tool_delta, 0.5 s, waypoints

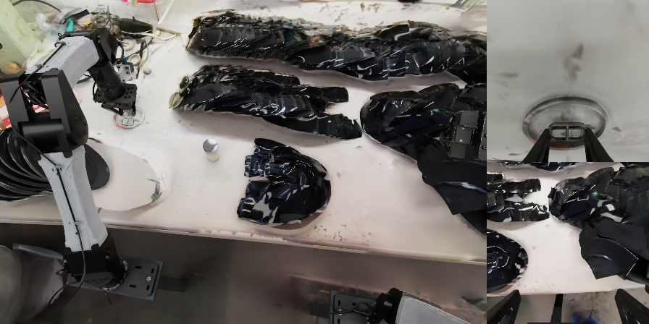R 368 432 234, 7 88 47, 99 0 -15, 95. L -356 724 499, 0 100 -6, 99 -1 -12, 35. Camera 750, -2 91 42, 100 2 0

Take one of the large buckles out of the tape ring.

R500500500 L504499485502506500465
